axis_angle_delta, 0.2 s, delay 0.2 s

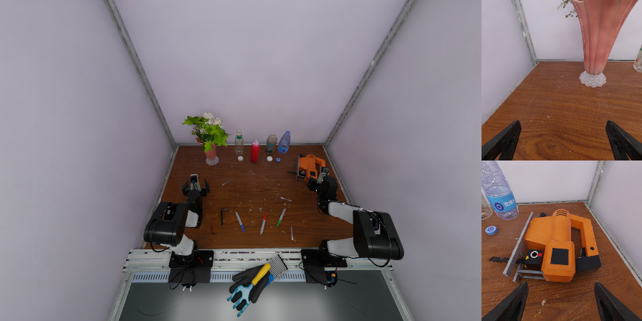R 380 -360 117, 88 -22 -43, -21 -98 6, 72. L 360 328 119, 96 21 -18, 20 -98 -7, 91. Camera -116 87 895, 63 -1 -78, -1 -100 1

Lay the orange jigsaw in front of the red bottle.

right position: 3.7 -3.7 -0.5; rotation: 0.31 0.95 -0.05 25.7; gripper: 5.7
